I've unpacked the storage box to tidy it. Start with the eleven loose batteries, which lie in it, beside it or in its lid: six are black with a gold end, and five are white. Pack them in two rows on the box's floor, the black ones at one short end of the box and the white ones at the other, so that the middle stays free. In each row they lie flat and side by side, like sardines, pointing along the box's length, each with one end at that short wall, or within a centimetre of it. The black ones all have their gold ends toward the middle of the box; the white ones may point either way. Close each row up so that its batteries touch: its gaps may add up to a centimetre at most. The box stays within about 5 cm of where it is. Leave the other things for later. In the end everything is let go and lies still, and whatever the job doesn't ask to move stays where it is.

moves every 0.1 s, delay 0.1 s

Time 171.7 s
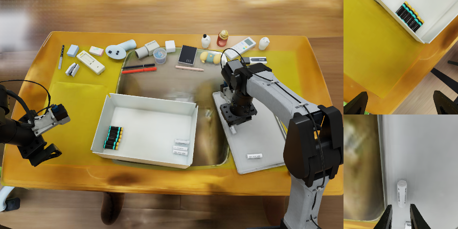C563 R555699341503599488596501529026 L416666315524596517558500419091

R500507499
R500507500
R500507501
R500508500
R500508499
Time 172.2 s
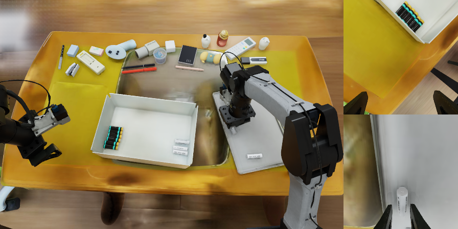C563 R555701341503599487596501529026 L416666315524596517558500419091

R501505499
R500503499
hold
hold
hold
R500501500499499499480
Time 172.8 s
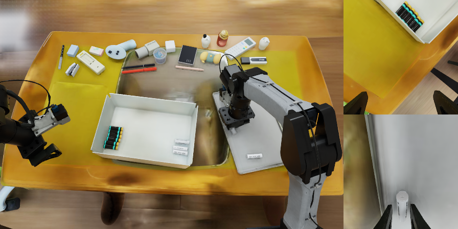C563 R555703340503599487596501529026 L416666315524596517558500419091

R500501500499499499480
R500500500499499500492
R500500501500499500494
R500500501500499500494
R500500501500499500494
R499487502503499500490
R499474505506499501490
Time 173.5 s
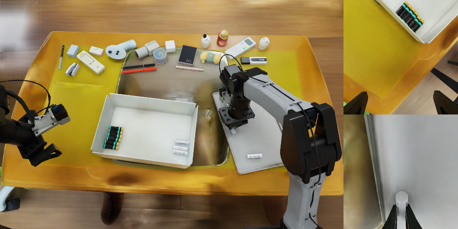C563 R555703340503599486596501529013 L416666315524596517558500419092

R491461509509495500490
R483448515512491499490
R471439518515486500490
R464438515516483500490
R463447510513481499490
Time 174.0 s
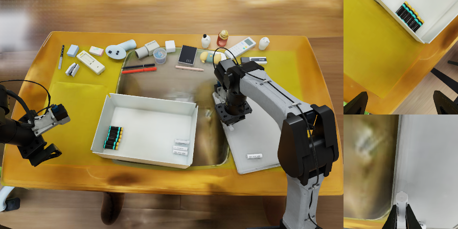C563 R550695341505599489593499536013 L416666315524596517558500419092

R464457507511480498490
R465461507510480499490
R466466506509480499490
R466471506508479499490
R465475504508479498490
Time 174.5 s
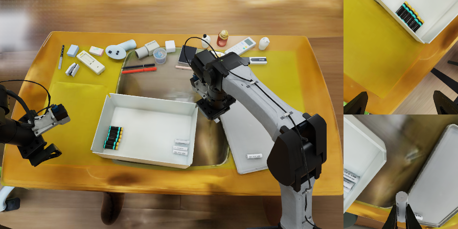C563 R534682342507600500581495558013 L416666315524596517558500419092

R463478503507477498490
R462479503507476498490
R463484503506475499490
R465489502506475499490
R469498500504475499490
